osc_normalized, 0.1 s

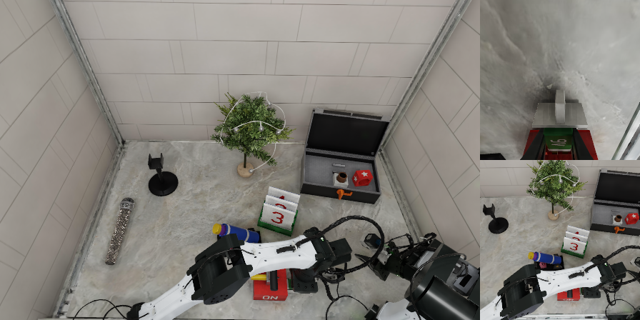R 233 -345 51, 61 53 -59, -75 63 -21, 42. L 139 -128 36, 0 2 -100, -100 2 0, 26. Camera -129 54 922, 65 -1 -76, 0 -100 1

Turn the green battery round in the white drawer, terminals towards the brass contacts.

[0.000, 0.000, 0.000, 0.000, 0.000, 0.000, 0.12, 0.004, -0.014, 0.005, 0.000, 0.000, 0.000, 0.79]
